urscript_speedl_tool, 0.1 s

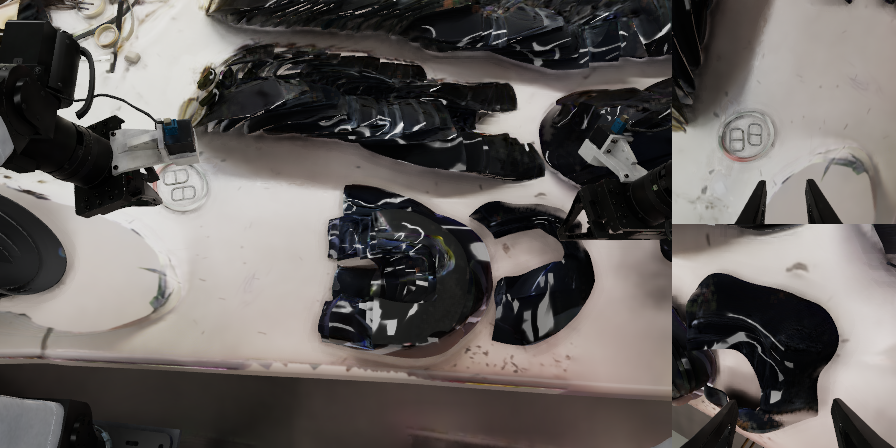R 343 660 288, -35 94 -1, 93 35 15, 69. L -218 595 314, 36 92 16, 20 9 -98, 30. Camera 723, 1 91 41, 100 -2 0

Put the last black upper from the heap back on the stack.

speedl(in_tool([-0.018, 0.012, 0.043, 0.02, -0.09, 0.11]), a=5) # right
rq_move(67) # right
speedl(in_tool([0.000, 0.000, 0.000, 0.00, 0.00, 0.00]), a=5) # left
rq_move(175) # left
